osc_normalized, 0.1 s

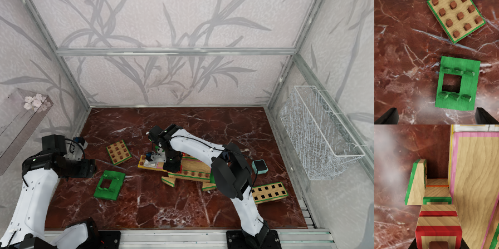R 269 2 101, 2 0 -100, 99 -14 2, 31. L 231 354 170, 42 0 -91, -1 -100 0, 78. Camera -130 -57 876, 64 0 -77, 0 -100 -1

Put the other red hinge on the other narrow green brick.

[0.003, 0.005, 0.037, 0.013, -0.012, 0.009, 1.00, 0.000, 0.000, 0.000, 0.000, 0.000, 0.000, -0.68]
